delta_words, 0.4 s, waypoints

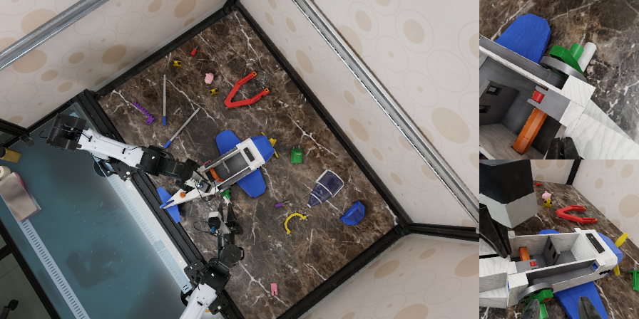R -48 1170 13, -4 29 96, 94 -30 13, 31. L -130 1236 112, 62 77 -18, -48 18 -86, 3. Camera 1346, 0 99 15, 100 0 0

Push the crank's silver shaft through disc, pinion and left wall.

R left 41 down 22 near 10 tipnear 6 ccw 17 tipleft 27 close 1 L left 9 down 28 tipaway 1 tipleft 4 close 1
